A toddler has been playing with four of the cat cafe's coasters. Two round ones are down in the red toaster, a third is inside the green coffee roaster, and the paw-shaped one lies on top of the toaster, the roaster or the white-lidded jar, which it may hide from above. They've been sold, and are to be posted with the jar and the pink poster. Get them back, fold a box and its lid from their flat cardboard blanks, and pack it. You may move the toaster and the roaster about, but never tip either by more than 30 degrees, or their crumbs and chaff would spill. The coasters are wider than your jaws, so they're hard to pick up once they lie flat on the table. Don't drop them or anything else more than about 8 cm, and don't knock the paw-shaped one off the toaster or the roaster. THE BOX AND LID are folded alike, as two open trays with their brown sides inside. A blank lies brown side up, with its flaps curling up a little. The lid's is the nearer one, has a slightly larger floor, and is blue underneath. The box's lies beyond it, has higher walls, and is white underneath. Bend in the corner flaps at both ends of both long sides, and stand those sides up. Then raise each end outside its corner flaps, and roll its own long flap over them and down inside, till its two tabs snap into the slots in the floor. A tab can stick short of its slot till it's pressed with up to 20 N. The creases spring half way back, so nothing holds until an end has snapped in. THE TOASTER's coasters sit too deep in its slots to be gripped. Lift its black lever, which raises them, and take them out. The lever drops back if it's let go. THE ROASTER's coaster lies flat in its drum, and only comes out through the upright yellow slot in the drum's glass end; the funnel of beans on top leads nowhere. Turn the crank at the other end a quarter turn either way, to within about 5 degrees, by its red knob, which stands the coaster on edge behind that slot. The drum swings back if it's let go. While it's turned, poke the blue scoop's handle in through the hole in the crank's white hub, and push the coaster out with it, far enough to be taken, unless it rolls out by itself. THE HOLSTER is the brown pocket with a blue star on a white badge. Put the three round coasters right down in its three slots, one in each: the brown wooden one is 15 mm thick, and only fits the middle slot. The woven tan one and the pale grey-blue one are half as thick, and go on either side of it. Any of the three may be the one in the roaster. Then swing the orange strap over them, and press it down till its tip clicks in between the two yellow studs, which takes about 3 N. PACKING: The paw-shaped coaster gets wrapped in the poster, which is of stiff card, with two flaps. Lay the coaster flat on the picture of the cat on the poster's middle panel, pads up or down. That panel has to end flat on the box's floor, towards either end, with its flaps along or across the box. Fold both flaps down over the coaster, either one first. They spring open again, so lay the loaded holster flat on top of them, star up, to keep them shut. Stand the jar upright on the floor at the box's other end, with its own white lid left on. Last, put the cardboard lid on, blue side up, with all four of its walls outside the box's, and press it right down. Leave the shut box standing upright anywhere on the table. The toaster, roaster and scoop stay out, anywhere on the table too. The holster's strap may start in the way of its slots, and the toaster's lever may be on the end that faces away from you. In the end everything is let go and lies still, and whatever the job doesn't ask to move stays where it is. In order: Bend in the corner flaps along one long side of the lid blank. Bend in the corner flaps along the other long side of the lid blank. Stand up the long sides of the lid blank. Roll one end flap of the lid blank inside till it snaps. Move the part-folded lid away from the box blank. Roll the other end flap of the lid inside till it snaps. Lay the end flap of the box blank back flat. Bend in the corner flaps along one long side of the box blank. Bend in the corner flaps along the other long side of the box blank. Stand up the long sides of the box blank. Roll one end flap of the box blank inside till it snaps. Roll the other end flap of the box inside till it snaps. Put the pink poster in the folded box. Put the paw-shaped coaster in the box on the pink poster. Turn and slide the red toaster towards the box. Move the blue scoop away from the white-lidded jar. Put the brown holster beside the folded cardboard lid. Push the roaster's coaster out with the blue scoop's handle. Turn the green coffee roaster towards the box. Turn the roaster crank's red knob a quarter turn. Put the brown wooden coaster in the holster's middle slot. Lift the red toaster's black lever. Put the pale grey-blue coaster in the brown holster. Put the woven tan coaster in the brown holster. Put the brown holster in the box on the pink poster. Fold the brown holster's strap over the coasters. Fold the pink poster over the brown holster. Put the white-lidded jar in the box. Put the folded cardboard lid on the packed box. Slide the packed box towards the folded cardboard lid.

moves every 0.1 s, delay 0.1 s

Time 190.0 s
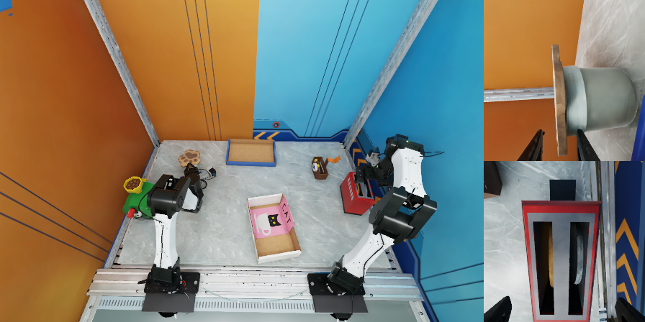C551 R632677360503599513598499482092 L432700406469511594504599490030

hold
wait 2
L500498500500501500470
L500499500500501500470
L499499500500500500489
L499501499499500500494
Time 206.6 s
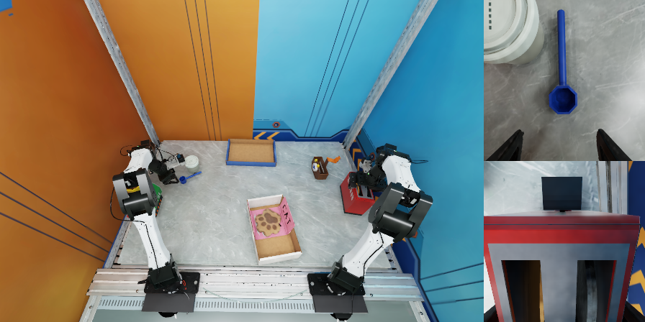C551 R632692362503599513598499481092 L416704391537591520547500412066

L502499500
hold
R500500500500500500460
R500500500500500500460
R501500500500501500460
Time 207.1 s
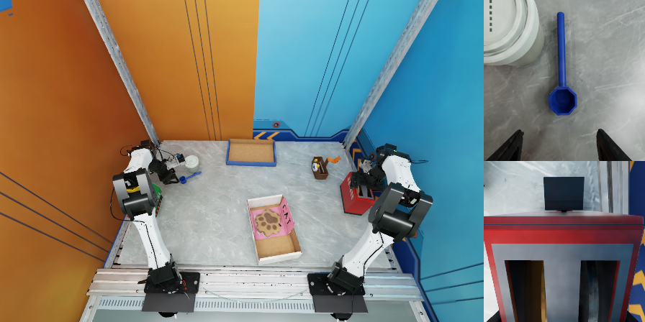C551 R631692363503599513598500481078 L416704391538590520547500412066

R501500500500501500460
R501500500500501500460
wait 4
R500496500
R500492500
R499490499
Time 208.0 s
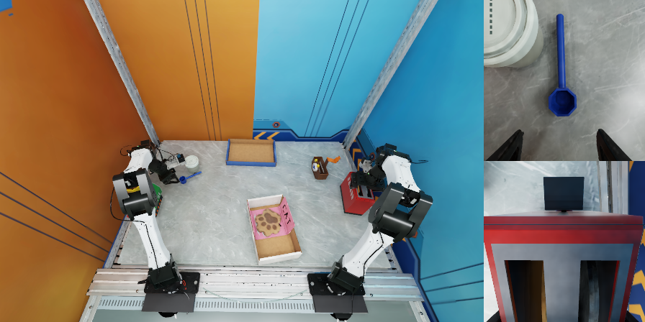C551 R631692363503599513598500481078 L417704391538590520547500412066

R498487497500502500490
R495487495500504500490
R492487492500505500490
R487487486500508500490
R483487481500511500490
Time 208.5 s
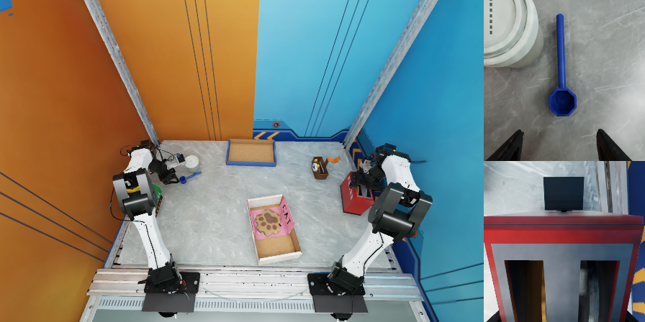C551 R631692363503599513597500476078 L417704391538590520547500412066

R476487474500515500490
R472487472500517500490
R469486469502524499490
R469484467503529498490
R469483465503531498490
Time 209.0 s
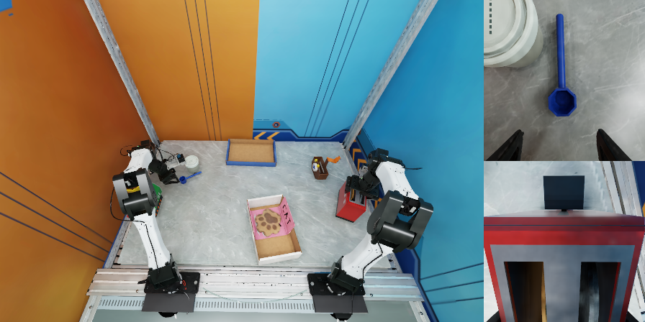C551 R622692354506599510590499456078 L417704391538590520547500412066

R471483465502530498490
R473482467502529498490
R474482468503528498490
R475482469504528497490
R475483469504528497490
